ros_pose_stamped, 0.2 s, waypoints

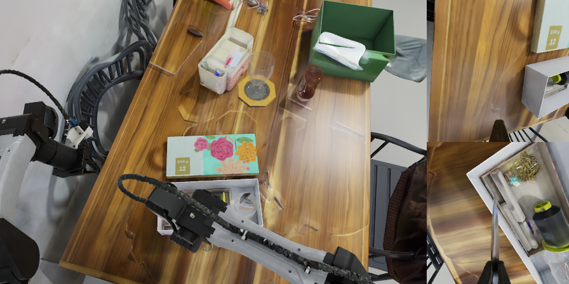R 205 31 146, 6 13 -99, 87 -49 -2, 8. L 369 287 151, 0 -43 -90, 1 -90 43, 0. Camera 79 -26 897, 44 -1 -90, -3 -100 -1
right_pose: {position: {x: 0.2047, y: 0.0310, z: 0.1458}, orientation: {x: -0.862, y: -0.501, z: -0.059, w: 0.043}}
right_gripper: {position: 0.0078}
left_pose: {position: {x: 0.3687, y: 0.2870, z: 0.1513}, orientation: {x: 0.975, y: 0.005, z: 0.001, w: 0.223}}
left_gripper: {position: 0.0000}

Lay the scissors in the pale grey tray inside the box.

right_pose: {position: {x: 0.2709, y: 0.0626, z: 0.1411}, orientation: {x: -0.902, y: -0.426, z: -0.060, w: 0.031}}
right_gripper: {position: 0.0000}
left_pose: {position: {x: 0.3687, y: 0.2870, z: 0.1515}, orientation: {x: 0.975, y: 0.004, z: 0.001, w: 0.223}}
